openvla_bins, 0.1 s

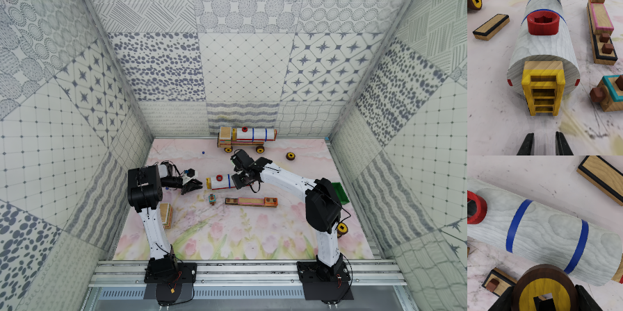R 34 123 916, -21 30 93, 88 -36 32, 51. L -177 155 986, 90 18 40, 13 77 -63, 19. Camera 894, 0 -63 -78

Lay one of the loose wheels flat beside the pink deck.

123 137 124 128 128 127 29 128 128 128 128 128 128 56
